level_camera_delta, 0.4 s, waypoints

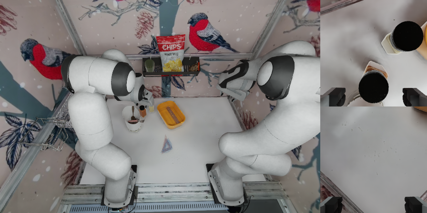R 476 684 675, -1 100 0, -71 -1 71, 73. L -149 767 674, 0 100 -1, 94 0 -33, 67. Camera 894, -1 76 65, 100 1 0

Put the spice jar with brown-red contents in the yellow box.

R500500500500500500501 L499527500500500500499
